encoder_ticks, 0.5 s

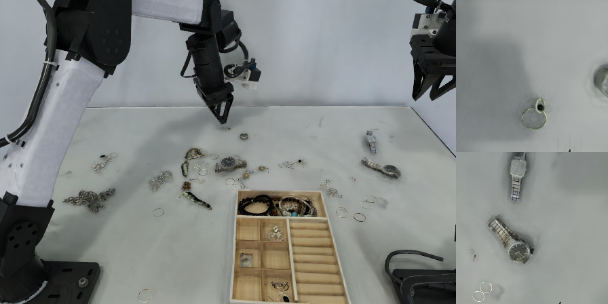R joints 0 77 71 -70 0 0, 269 -310 178, 25 0 -97, 1 -100 0, 24. L joints -29 137 119 -65 6 37, 427 58 44, 6 -15 -99, -91 -41 1, 35. Camera -245 -1 426, 81 5 -59, 4 -100 -2
2046,2924,2854,1252,2052,2043,24,1722,3604,3403,1304,2121,2465,35

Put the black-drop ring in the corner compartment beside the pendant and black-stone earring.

2046,2924,2854,1252,2052,2043,25,1712,3627,3403,1340,2119,2428,34
